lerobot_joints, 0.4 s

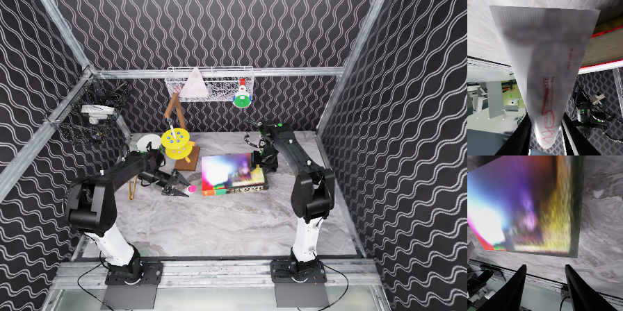R joints 14 111 103 -79 -15 16, 359 -173 158, 0 26 -96, -6 -96 -26, 58. L joints -8 102 71 -67 62 -72, 270 119 152, -19 -86 -48, 95 -29 15, 37. Camera -126 -70 867, 63 0 -78, -1 -100 -1
{"right_j1.pos": 13.9, "right_j2.pos": 110.8, "right_j3.pos": 102.8, "right_j4.pos": -78.8, "right_j5.pos": -14.7, "right_j6.pos": 16.4, "right_grip.pos": 65, "left_j1.pos": -7.7, "left_j2.pos": 101.7, "left_j3.pos": 71.3, "left_j4.pos": -67.0, "left_j5.pos": 61.7, "left_j6.pos": -72.3, "left_grip.pos": 41}

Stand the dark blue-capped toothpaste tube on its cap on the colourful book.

{"right_j1.pos": 5.8, "right_j2.pos": 117.5, "right_j3.pos": 109.7, "right_j4.pos": -85.4, "right_j5.pos": -8.6, "right_j6.pos": -7.8, "right_grip.pos": 65, "left_j1.pos": -7.7, "left_j2.pos": 101.7, "left_j3.pos": 71.3, "left_j4.pos": -67.0, "left_j5.pos": 61.7, "left_j6.pos": -72.3, "left_grip.pos": 0}
